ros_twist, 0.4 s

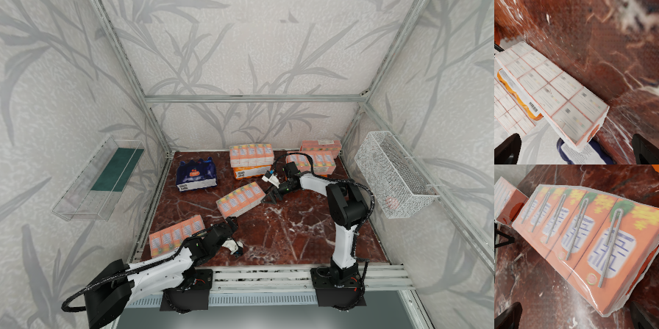R 350 -34 80, -7 82 -57, 81 -28 -52, 93. L 205 145 73, 72 -29 -63, -35 63 -69, 93. Camera -116 57 901, 64 0 -77, -1 -100 -1

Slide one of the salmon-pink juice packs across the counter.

right_twist: {linear: {x: 0.026, y: -0.011, z: 0.011}, angular: {x: -0.05, y: 0.01, z: -0.13}}
right_gripper: {position: 0.093}
left_twist: {linear: {x: 0.029, y: 0.010, z: 0.027}, angular: {x: -0.90, y: 0.25, z: 0.72}}
left_gripper: {position: 0.093}
